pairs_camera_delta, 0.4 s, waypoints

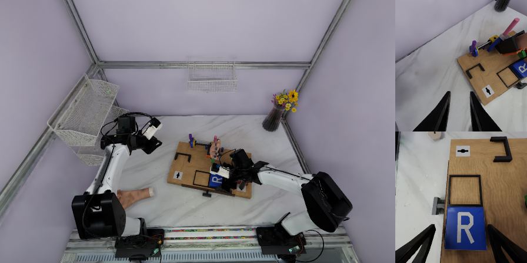R 105 243 858, -64 41 66, 19 -74 64, 87. L -192 48 820, 45 3 89, 76 52 -40, 34. Camera 883, 1 -63 -77

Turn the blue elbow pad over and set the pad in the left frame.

R: position x=-5 y=+0 z=+11 rotation rx=+1.1 ry=+0.4 rz=+0.3 grip=-6 | L: position x=+1 y=+0 z=-1 rotation rx=-0.2 ry=+0.2 rz=+0.1 grip=-1
